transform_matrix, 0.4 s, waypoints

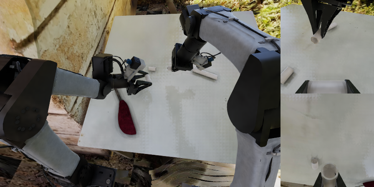R 447 -36 83, 10 29 -95, -99 -8 -13, 17. L 379 68 79, 40 -86 -33, -91 -42 1, 49. Camera 59 -5 550, 46 17 -87, 18 -98 -9
right matrix: 0.113 -0.989 0.099 0.447 -0.953 -0.080 0.291 -0.036 -0.280 -0.127 -0.952 0.083; gripper: 0.017
left matrix: 0.147 -0.907 0.395 0.379 -0.299 -0.422 -0.856 0.068 0.943 0.008 -0.333 0.079; gripper: 0.049

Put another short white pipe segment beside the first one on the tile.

right matrix: 0.203 -0.964 0.170 0.484 -0.945 -0.148 0.292 -0.023 -0.256 -0.220 -0.941 0.052; gripper: 0.000
left matrix: 0.149 -0.907 0.394 0.378 -0.298 -0.421 -0.857 0.068 0.943 0.010 -0.333 0.079; gripper: 0.005
